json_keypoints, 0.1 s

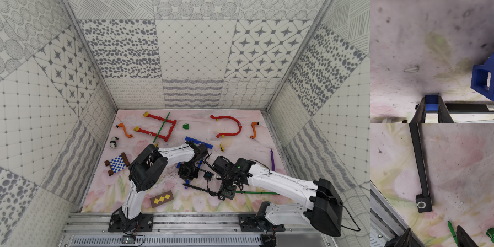R 125 -141 82, 3 4 -100, 92 -39 1, 57. L 194 38 17, -25 4 -97, -23 -97 2, 16. Camera -118 57 881, 64 -1 -77, 0 -100 0
{"right": {"points": [121.4, -145.9, 202.0, 89.6, -125.9, 81.7, 160.3, -155.9, 82.6]}, "left": {"points": [223.1, 33.9, 133.4, 189.6, 21.0, 17.5, 197.7, 55.9, 16.8]}}

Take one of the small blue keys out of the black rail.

{"right": {"points": [113.6, -140.5, 190.1, 78.0, -127.8, 70.0, 149.8, -153.2, 70.2]}, "left": {"points": [222.9, 33.9, 133.5, 191.2, 28.7, 17.4, 195.7, 48.2, 17.0]}}
